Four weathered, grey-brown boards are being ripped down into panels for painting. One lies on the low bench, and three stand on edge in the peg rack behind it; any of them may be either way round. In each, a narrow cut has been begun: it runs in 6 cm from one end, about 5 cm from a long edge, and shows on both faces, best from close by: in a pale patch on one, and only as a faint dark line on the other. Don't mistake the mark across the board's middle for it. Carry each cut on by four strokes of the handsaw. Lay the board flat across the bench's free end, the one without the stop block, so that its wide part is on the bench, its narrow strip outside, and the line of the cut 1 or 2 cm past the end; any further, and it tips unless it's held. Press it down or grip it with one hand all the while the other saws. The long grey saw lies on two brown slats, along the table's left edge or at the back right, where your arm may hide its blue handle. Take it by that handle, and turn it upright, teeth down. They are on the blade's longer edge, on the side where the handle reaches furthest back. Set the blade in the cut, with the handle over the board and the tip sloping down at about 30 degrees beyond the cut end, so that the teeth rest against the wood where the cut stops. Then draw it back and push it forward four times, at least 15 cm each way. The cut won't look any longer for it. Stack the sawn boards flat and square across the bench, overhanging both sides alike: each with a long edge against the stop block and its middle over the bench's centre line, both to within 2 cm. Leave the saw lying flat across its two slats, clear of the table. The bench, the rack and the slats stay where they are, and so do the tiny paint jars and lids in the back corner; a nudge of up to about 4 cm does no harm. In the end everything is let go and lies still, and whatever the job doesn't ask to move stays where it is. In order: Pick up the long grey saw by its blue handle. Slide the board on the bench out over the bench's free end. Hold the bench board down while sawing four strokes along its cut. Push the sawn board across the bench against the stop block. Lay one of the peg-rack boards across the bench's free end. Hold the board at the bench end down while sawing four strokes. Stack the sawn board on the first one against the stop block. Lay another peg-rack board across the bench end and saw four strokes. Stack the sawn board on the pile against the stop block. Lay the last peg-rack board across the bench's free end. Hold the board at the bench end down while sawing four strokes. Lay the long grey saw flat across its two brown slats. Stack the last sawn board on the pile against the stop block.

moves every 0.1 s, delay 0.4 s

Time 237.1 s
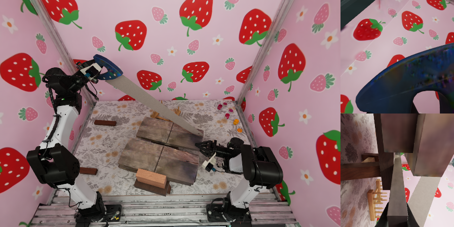C549 R531681350404501527499400500019 L423588404562473573552584487027

R500504500 L564512469510504505490
R500504500 L563514469508505504490
R500504500 L560515470507505503490
R500504500 L559517471506506503490
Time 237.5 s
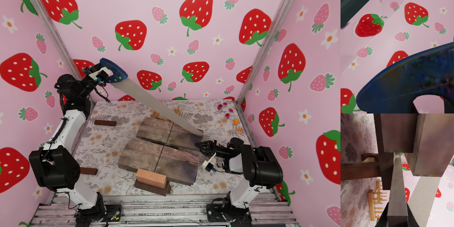C549 R531681350404501527499400500019 L429593405554469578555584496027

R500504500 L550513473506506503490
R500504500 L542509476505506503490
R500504500 L523501482504506503490
R500504500 L510494487503506504490
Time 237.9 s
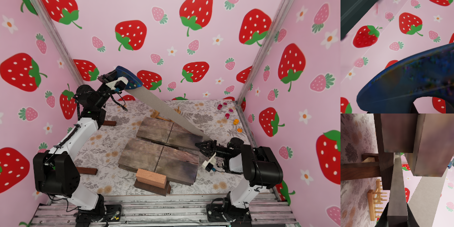C549 R531681350404501527499400500019 L445599399553464577554584502027

R500504500 L493487494501506505490
R500504500 L481480498501505505490
R500504500 L466472503501505506490
R500504500 L458468506501504506490
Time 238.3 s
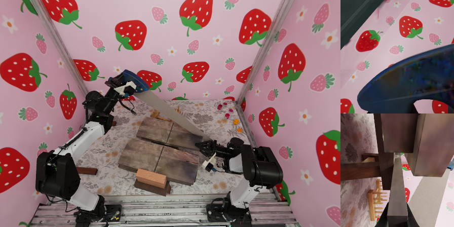C549 R531682350404501527499400500019 L451600396550459577555583508027

R500505500497500501490 L457468508500504506490
R500505500497500501490 L457472510499504506490
R500505500497501501490 L460477511498504506490
R500505500497501500490 L464483512497505507490
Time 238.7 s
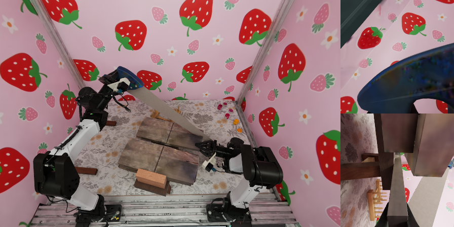C549 R531681350404501527499400499019 L443596398550461577554584508027

R500505500497501500490 L476492510496507507490
R500505499 L488499507495508507490
R500505499 L512511501494510507490
R500505499 L530520496494512507490
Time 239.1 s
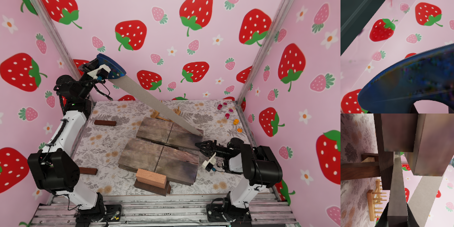C549 R531681350404501527499400499019 L424584403546460579555583510026

R500505499 L549529489495513507490
R500505499 L563538483495514507490
R500505499 L577537475498515507490
R500505499 L582528468502515508490
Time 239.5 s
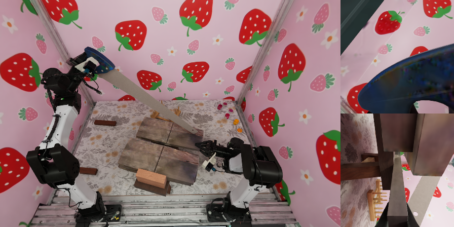C549 R531681350404501527499400500019 L415580406545460580555583510026

R500504499 L582523464504516508490
R500504499 L580523464503516507490
R500505499 L575525466503515506490
R500504500 L572526467502514506490
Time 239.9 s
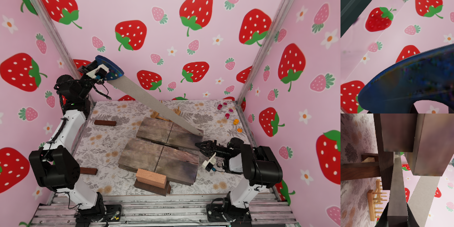C549 R531681350404501527499400500019 L424591406544464582557582506026

R500504500 L561522471501513505490
R500504500 L553518474501512505490
R500504500 L535510481500512505490
R500504500 L523506487499512506490
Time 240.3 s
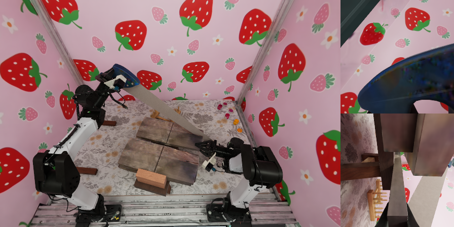C549 R531681350404501527499400500019 L442596399547460579555583509026

R500504500 L507499494497512507490
R500504500 L492491500497511507490
R500504500 L479484504496511508490
R500504500 L468479508496509507490
